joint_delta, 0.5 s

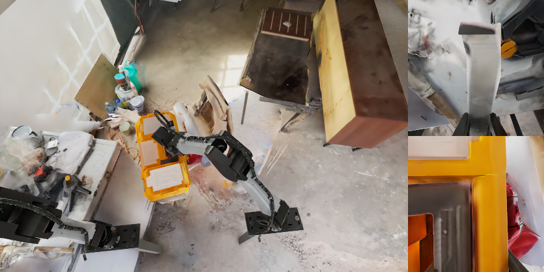R joints 50 135 94 -26 20 36, 379 56 -6, 51 7 -86, 16 -99 2, 52. L joints 74 93 68 -66 1 13, 79 574 102, 1 -2 -100, 87 -49 2, 21. Camera -113 -45 916, 50 -3 -87, -9 -100 -2

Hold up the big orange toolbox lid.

R443417339693339522459 L179371382479586337495
